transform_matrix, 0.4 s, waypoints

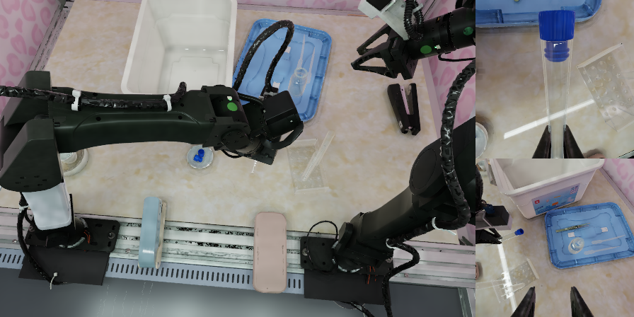R 318 -268 270, 25 66 -71, 93 -37 -1, 36. L 204 -98 100, 34 -22 -91, -31 -94 12, 13. Camera -99 -71 704, 41 3 -91, 8 -100 0
right matrix: 0.267 0.930 0.252 0.318 0.658 -0.367 0.658 -0.268 0.705 -0.010 -0.710 0.270; gripper: 0.036
left matrix: 0.889 -0.308 0.339 0.204 -0.242 -0.944 -0.224 -0.098 0.389 0.118 -0.914 0.100; gripper: 0.013

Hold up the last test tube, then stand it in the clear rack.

right matrix: 0.264 0.931 0.253 0.318 0.657 -0.366 0.659 -0.268 0.706 -0.008 -0.708 0.270
left matrix: 0.682 -0.537 0.498 0.222 -0.296 -0.824 -0.483 -0.134 0.669 0.182 -0.720 0.135; gripper: 0.000
